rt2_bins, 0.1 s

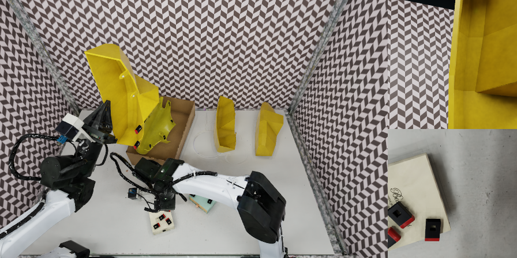R 195 48 109, 13 16 -98, 99 2 14, 28. L 299 168 471, 67 -38 64, -43 -90 -9, 3. Camera -117 -60 870, 64 1 -77, 0 -100 0

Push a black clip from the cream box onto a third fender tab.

0 128 128 127 127 129 127 181 128 128 128 128 128 128 255
